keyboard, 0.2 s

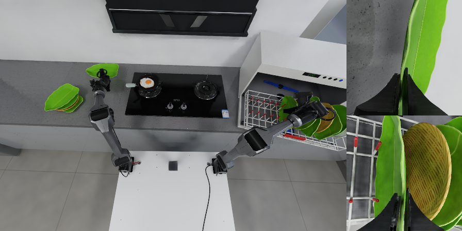R 666 649 384, 48 78 40, 88 -41 -25, 4. L -467 782 742, -15 50 85, -9 -86 50, 4. Camera 865, 1 88 48, 100 -1 0

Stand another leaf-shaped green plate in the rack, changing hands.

R> x4 L> d1 r5 s3 i1 x4
